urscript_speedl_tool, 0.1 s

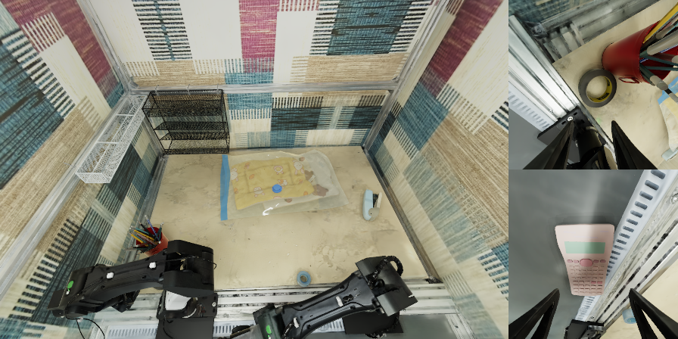R 35 803 28, 1 100 0, -34 0 94, 94. L -373 742 163, 2 93 38, 44 -35 83, 50. Camera 874, -2 77 64, 100 2 0

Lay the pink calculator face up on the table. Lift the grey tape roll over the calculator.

speedl(in_tool([0.000, 0.000, 0.000, 0.00, 0.00, 0.00]), a=5) # right
rq_move(0) # right
speedl(in_tool([0.001, -0.005, 0.016, 0.00, 0.00, 0.00]), a=5) # left
rq_move(119) # left
